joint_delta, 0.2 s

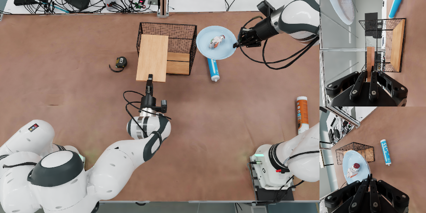R joints 42 -20 -28 -138 29 132 8, 465 -315 322, 10 53 -84, -15 -83 -54, 4. L joints 50 -52 -126 -132 88 127 -79, 394 78 169, 100 -7 6, 6 2 -100, 13. Camera -89 22 1038, 35 1 -94, -1 -100 -1

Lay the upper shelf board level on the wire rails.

R500500500500500500500496 L522482495520513513478487
